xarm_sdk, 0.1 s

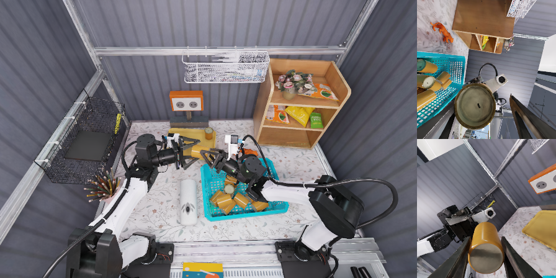R 295 72 292, 50 84 21, 70 -25 -67, 49. L 296 105 299, 35 -93 -11, 18 -6 98, 78. Camera -123 60 873, 63 0 -77, -2 -100 -1
right.set_servo_cartesian([294.5, 72.3, 291.9, -72.6, -45.7, -43.4])
right.set_gripper_position(468)
left.set_servo_cartesian([296.3, 104.9, 299.2, 96.6, 8.3, 21.3])
left.set_gripper_position(736)

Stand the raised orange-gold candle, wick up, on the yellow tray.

right.set_servo_cartesian([291.9, 70.5, 307.2, -68.6, -45.9, -46.3])
right.set_gripper_position(61)
left.set_servo_cartesian([301.2, 105.0, 304.1, 95.8, 6.7, 21.8])
left.set_gripper_position(741)
